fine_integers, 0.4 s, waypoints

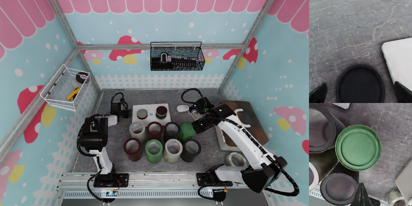R 226 -197 211, 20 9 -98, 43 -90 1, 0. L 476 286 38, 73 -9 -68, -11 -99 0, 99. Camera -115 47 878, 63 0 -78, -1 -100 0
22613,-19700,21136,-30084,-6741,-3363,0,47556,28643,3784,28335,-1621,12321,9911

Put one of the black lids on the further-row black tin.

21075,-20271,20808,-30117,-6918,-3065,0,47571,28634,1744,28559,-1473,11861,9976
